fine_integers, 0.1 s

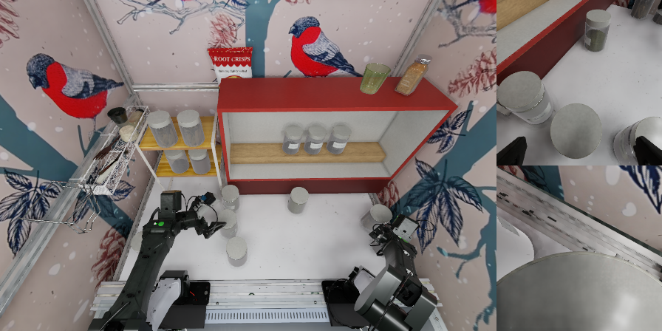R 159 -496 67, 29 -52 -80, -86 -50 1, 80. L 226 179 193, 43 -74 -51, -86 -51 1, 92. Camera -123 66 883, 65 0 -76, -1 -100 0
15932,-49640,6744,23523,-13475,7655,7980,22629,17852,19311,20576,-11683,11596,9180

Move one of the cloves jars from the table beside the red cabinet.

16044,-49714,7145,23495,-13487,7823,7348,22630,17851,19325,20569,-11688,11606,9180
